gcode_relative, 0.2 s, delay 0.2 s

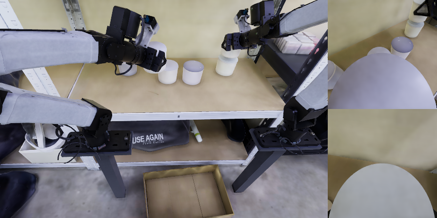R 418 -224 619, 79 14 -60, 18 -98 0, 89. L 246 133 650, 69 -50 -52, -59 -81 -1, 88. Camera -314 133 970, 69 -6 -72, -5 -100 3

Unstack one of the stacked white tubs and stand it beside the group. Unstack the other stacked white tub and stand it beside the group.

T1 G91 G1 X-11.0 Y6.8 Z0.6 A0.0 B-0.2 C1.7 S72.0
T2 G91 G1 X1.2 Y-15.6 Z-19.0 A0.2 B0.2 C-1.3 S72.2
